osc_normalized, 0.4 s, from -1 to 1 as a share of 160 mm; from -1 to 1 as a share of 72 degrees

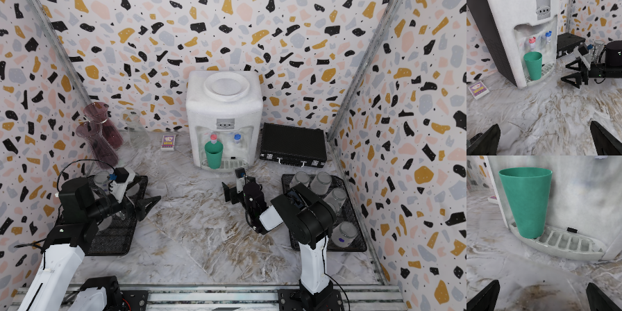R 417 -70 71, 88 39 -28, 41 -91 1, 91. L 272 207 237, 68 -68 -27, -70 -71 1, 97. Camera -127 -31 872, 65 -3 -76, -1 -100 4

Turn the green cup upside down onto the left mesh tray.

[0.254, 0.122, -0.082, 0.001, 0.005, -0.008, -0.85, 0.000, 0.000, 0.000, 0.000, 0.000, 0.000, -1.00]
